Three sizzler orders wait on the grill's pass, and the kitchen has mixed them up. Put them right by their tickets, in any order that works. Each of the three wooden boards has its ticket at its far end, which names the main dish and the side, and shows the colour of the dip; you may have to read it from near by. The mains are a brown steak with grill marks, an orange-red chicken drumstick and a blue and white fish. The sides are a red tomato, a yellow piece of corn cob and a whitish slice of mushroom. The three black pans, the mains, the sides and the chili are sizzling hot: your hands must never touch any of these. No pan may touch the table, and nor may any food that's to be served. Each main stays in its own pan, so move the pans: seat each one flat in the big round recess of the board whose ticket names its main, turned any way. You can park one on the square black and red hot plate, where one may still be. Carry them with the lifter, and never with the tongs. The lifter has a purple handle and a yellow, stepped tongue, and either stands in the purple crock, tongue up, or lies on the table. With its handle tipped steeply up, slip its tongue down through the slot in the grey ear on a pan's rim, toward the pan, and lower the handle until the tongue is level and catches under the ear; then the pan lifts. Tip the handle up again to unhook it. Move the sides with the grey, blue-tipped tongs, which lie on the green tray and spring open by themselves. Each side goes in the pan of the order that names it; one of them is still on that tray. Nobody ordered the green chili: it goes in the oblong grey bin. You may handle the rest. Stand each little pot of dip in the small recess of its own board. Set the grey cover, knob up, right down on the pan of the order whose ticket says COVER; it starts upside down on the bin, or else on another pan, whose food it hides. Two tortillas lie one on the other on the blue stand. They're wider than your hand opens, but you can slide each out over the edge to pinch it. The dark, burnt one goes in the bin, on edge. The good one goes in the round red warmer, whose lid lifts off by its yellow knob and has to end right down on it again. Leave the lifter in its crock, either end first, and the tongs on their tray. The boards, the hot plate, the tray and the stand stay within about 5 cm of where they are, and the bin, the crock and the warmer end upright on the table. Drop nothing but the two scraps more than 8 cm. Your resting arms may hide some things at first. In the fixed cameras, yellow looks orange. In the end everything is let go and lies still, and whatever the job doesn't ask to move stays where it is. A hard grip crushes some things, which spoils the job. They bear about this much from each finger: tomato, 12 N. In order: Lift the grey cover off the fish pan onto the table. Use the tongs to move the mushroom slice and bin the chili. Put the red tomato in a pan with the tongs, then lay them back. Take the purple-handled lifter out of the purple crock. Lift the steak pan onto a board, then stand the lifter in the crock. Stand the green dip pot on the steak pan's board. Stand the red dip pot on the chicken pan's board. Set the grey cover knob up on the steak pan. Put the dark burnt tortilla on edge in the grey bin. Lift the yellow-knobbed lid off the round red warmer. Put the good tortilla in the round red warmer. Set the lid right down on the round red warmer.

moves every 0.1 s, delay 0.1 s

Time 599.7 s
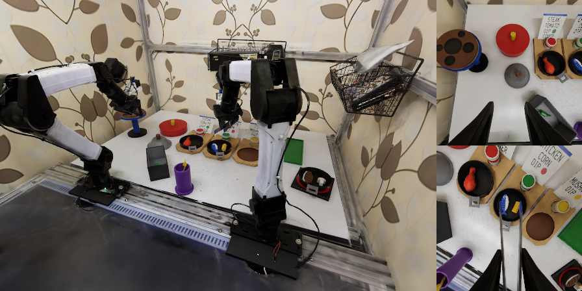C532 R508593437491594532596500528030 L411587458521582553593500464051

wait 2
R499500500500502500500
R498501500500504500500
R497503503498512500500
R497505505497519500500
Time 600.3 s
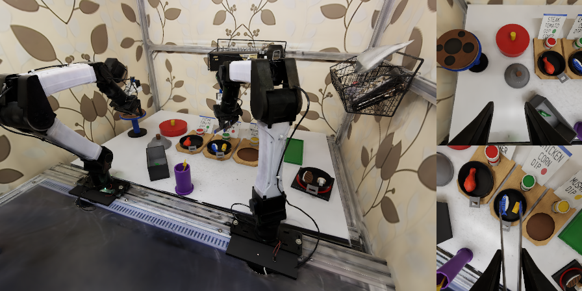C532 R508593437491594532596500527030 L411587458521582553593500464051

R496508509495526500500
R495508510494530500500
R497510508494527499500
R499514505495523498500
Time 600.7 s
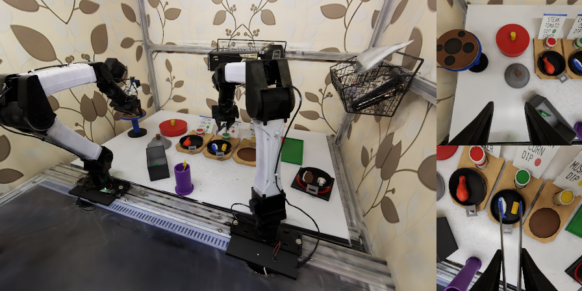C532 R507596440496596529600503506030 L411587458521582553593500464051

R501517501496516497500
R501519500497510497500
R500515500498506497500
R500514500498504497500
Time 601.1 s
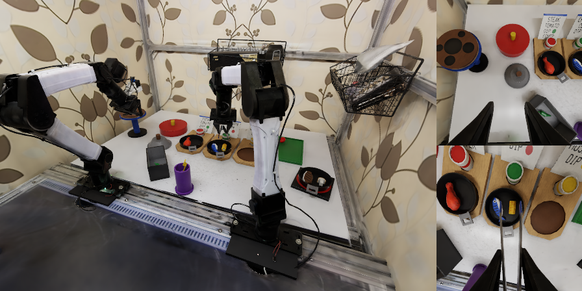C532 R507601441500597525600502491030 L411587458521582553593500464051

R500510501499503497500
R500508500499502497500
R500506499499502497500
R500505499499502497500
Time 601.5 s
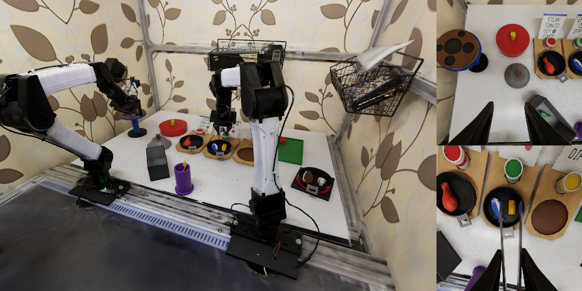C532 R507603441500597525599503490030 L411587458521582553593500464051

R500505499499502497500
R500505499499501497500
R500505499499501497500
R501503499
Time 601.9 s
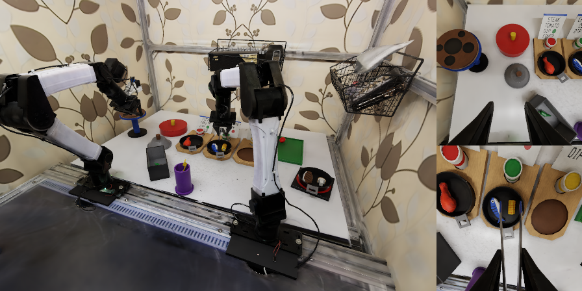C532 R506603441501597524599502489030 L411587458521582553593500464051

hold
hold
hold
hold
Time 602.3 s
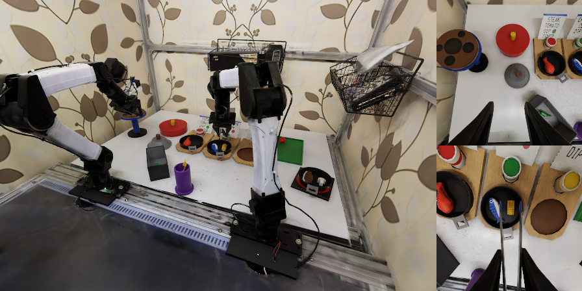C532 R507604441503597524599500488030 L411587458521582553593500464051

hold
R500499499
R500498499
R500497498
R500496499501500501500
R500495499
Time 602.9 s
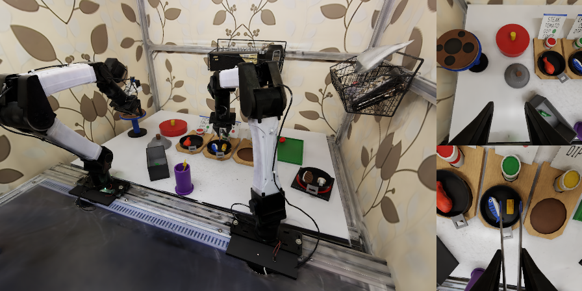C532 R507604441504597523599499488030 L411587458521582553593500464051

R500495499
R500501499
R500507499500500500500
R500510500
R499510503
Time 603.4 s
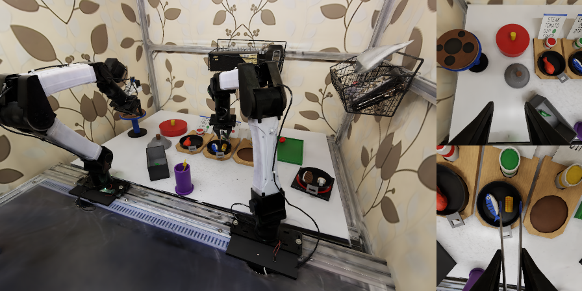C532 R507606440504598522599498488030 L411587458521582553593500464051

R498512504
R498511505
R498509506503500501500
R498508506
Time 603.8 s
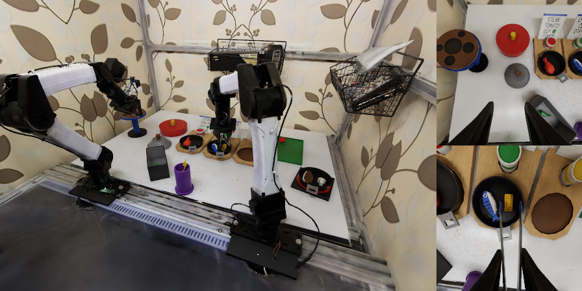C532 R507610439504598521599498488030 L411587458521582553593500464051

R498506506
R498505505
R498502505
R499502504
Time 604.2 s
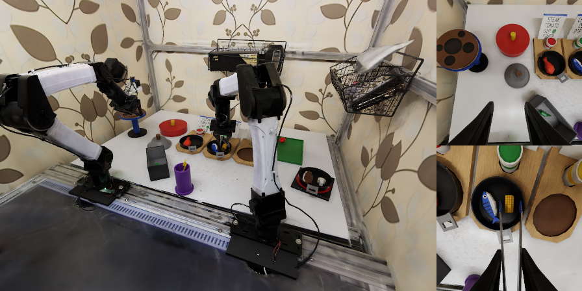C532 R507612439504597522599499488030 L411587458521582553593500464051

R499501503
R499501503
R499501502
hold
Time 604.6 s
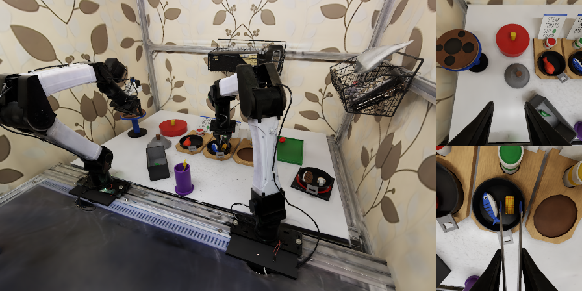C532 R507612440504597523599499488030 L411587458521582553593500464051

hold
hold
hold
R500500500499500500495
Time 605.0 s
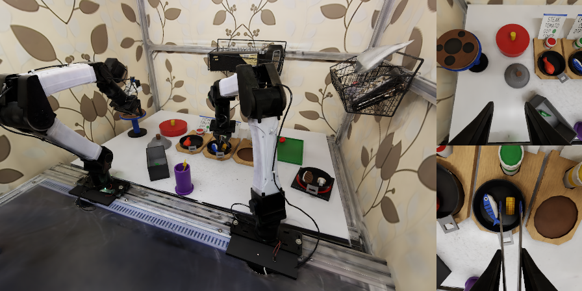C532 R507612440504597524599499488030 L411587458521582553593500464051

R500500500499500500495
R500500500500500500491
R500498500500500500491
R500497500500500500491
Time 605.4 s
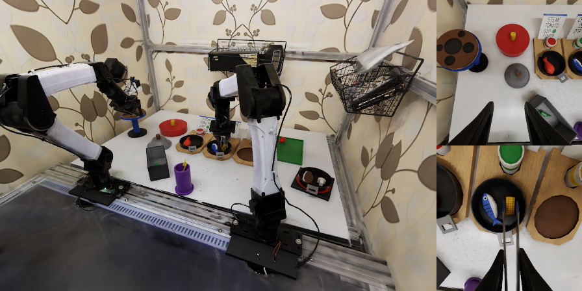C532 R507613440504597523599499488021 L411587458521582553593500464051

R500497500500500500494
R500497500500500500495
R500497500500500500495
R500497500500500500506
R500497500
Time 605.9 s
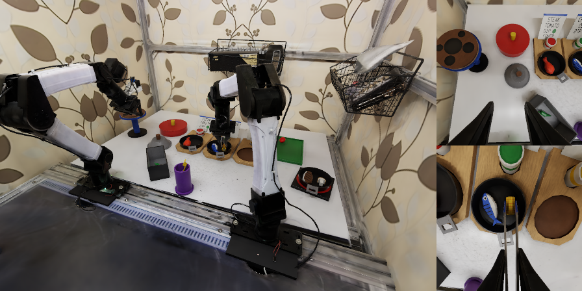C532 R507613440504597523599499488019 L411587458521582553593500464051

R500497501
R499498501
R499498502
R499499501
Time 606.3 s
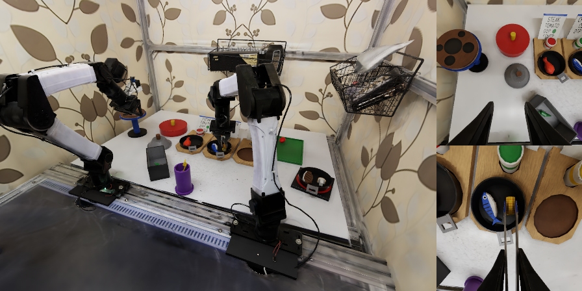C532 R507613440504597522599499488019 L411587458521582553593500464051

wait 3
R500490501503500501500
R500481502506499502500
R500471502508500503500
R500462502511500504500
R500463500507500503500
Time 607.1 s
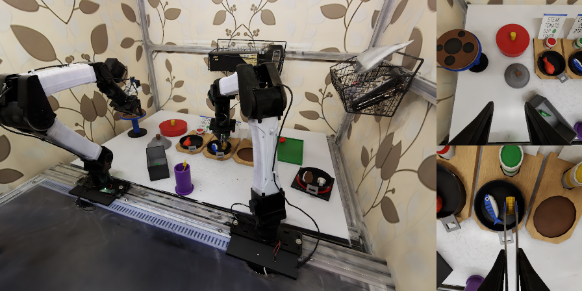C532 R507610440503597525599500488019 L411587458521582553593500464051

R501469499501500501500
R498472499497497499500
R496475498494495498500
R484488502494487497500
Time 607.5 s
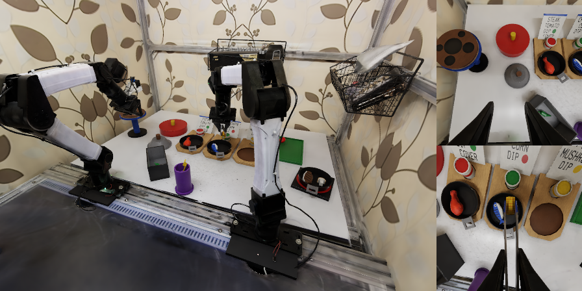C532 R506597442501595531599503488019 L411587458521582553593500464051

R473500507495479497500
R462508512498470497500
R456509518501466499500
R454507522503464500500
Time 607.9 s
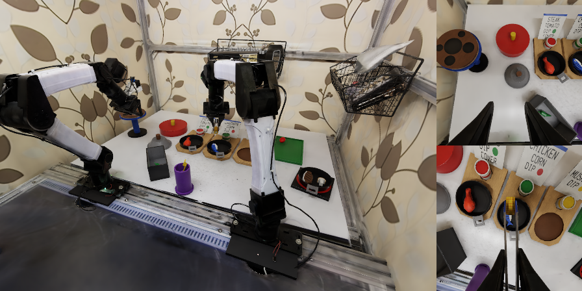C532 R498595446499596530600499506019 L411587458521582553593500464051

R454505526505465501500
R461509524505470502500
R469515519503476502500
R480520511501484501500
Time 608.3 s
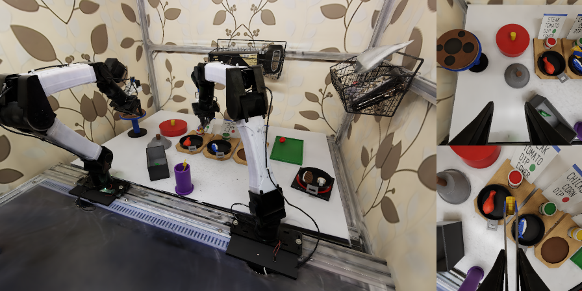C532 R486597453490595531593498536019 L411587458521582553593500464051

R487522508500489501500
R490518505500493502500
R493517503500495502500
R494515501499496502500
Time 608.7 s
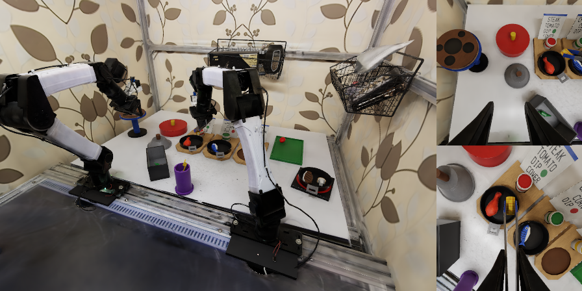C532 R483601455488594531590497543019 L411587458521582553593500464051

R494513501499496502500
R494509501499497502500
R494509501499497502500
R495510500498497502500
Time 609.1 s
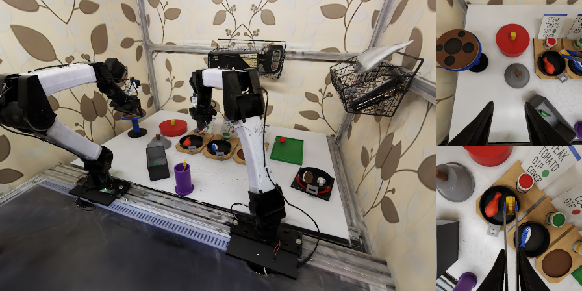C532 R483602455488594531590497544019 L411587458521582553593500464051

R495510500498497502500
R496509499498497501500
R498507499
R499504499
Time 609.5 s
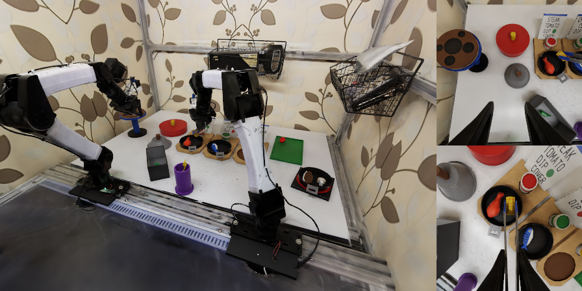C532 R482604455486595529589499546019 L411587458521582553593500464051

hold
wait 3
R501503500
R501507500
R501511500
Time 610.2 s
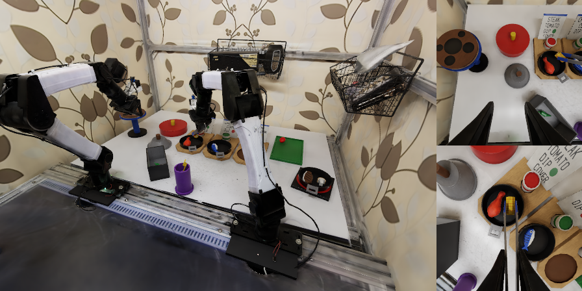C532 R481605455485595529588499547019 L411587458521582553593500464051

R500513501499501500500
R499512502
R499512504
R500512503
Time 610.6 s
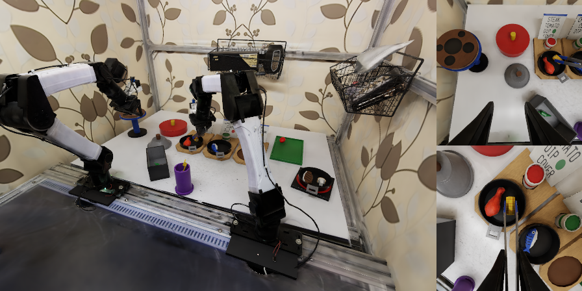C532 R481609455486595527588499547019 L411587458521582553593500464051

R500511503500501500500
R500507503
R500504503
R500502502
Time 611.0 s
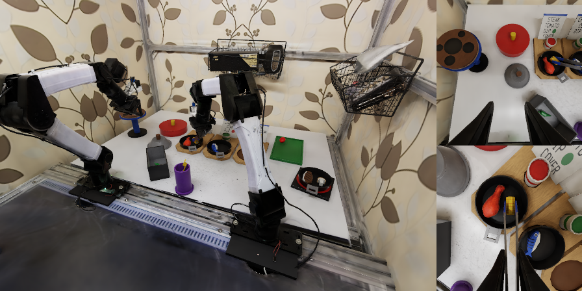C532 R481613455486595527588500547019 L411587458521582553593500464051

hold
hold
hold
hold
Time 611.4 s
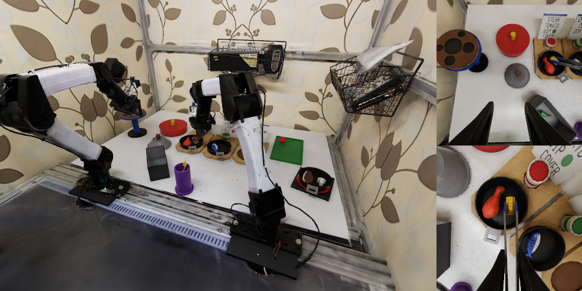C532 R481613455486595527588499547019 L411587458521582553593500464051

R501501500499501499514
R501501500499501499506
hold
R501497500
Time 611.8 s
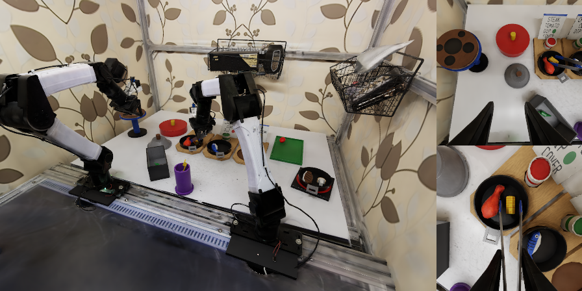C532 R481614455486595527588500547028 L411587458521582553593500464051

R501495500
R501495500
R500495501
R500496501
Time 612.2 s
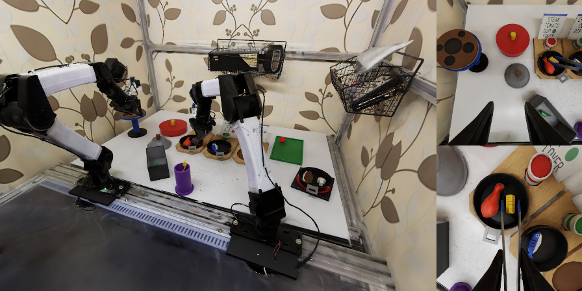C532 R481614455487596526589500546026 L411587458521582553593500464051

R500497501
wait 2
R500488501503499501500
R499478501505499502500
R499471501507499503500
R500463501508500504500
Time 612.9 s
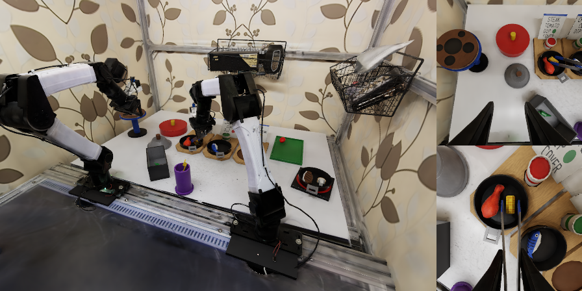C532 R481614455487596526589500546026 L411587458521582553593500464051

R500455500510500504500
R500452499510499505500
R503462495504500502500
R505473490498500499500
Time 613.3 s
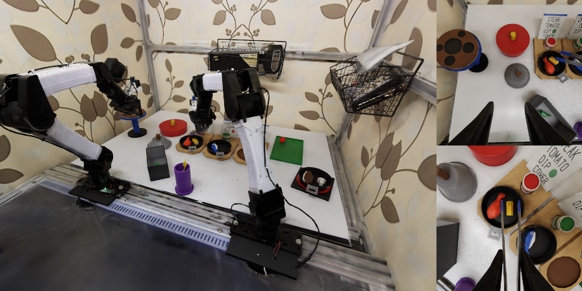C532 R481605455484593532589499546026 L411587458521582553593500464051

R515472483497505498500
R525470476497511499500
R543478467497522499500
R557482463500532500500
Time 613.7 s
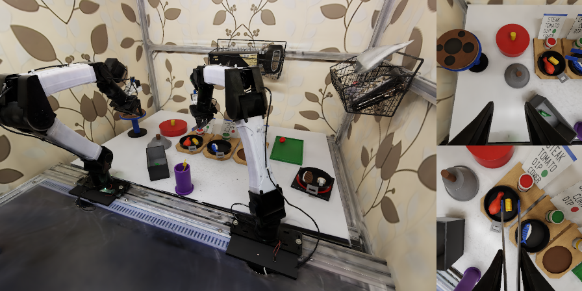C532 R484598452486594531591500542026 L411587458521582553593500464051

R567489461502540500500
R571494467504545500500
R569497472506547500500
R568498474506548500500
